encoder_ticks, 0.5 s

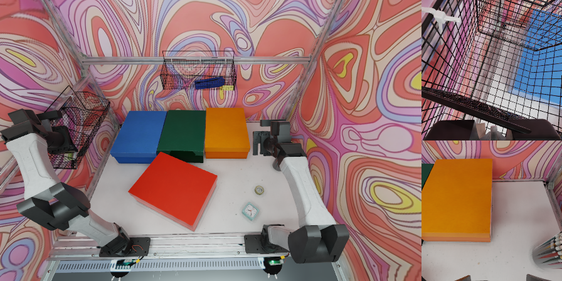R joints 1 72 72 -42 0 0, 334 -302 239, 74 0 -67, 1 -100 1, 74. L joints 38 97 110 -68 14 15, 317 514 276, 59 14 -79, 29 -95 5, 7. Camera -123 -52 866, 64 -2 -77, -2 -100 0
2056,2867,2872,1565,2051,2044,74,2482,3147,3298,1270,2213,2223,7

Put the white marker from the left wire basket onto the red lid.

2056,2867,2872,1565,2051,2044,74,2419,3117,3496,1229,2198,2201,0
